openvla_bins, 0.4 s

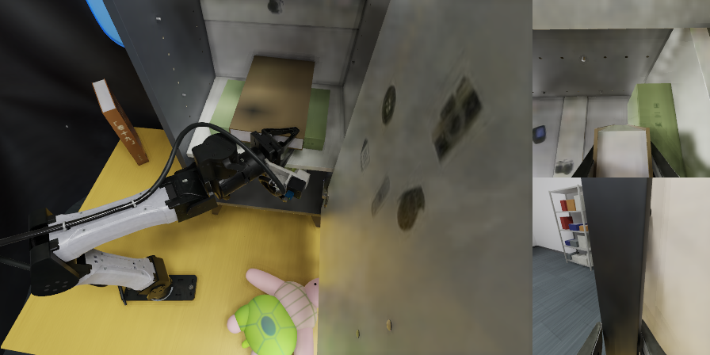R 153 176 296, -90 38 -23, -44 -75 50, 28. L 57 -83 585, 80 -50 34, 0 56 83, 37. Camera 834, -2 -55 -84

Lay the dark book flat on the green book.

128 128 128 128 128 128 0 128 128 128 129 129 130 173
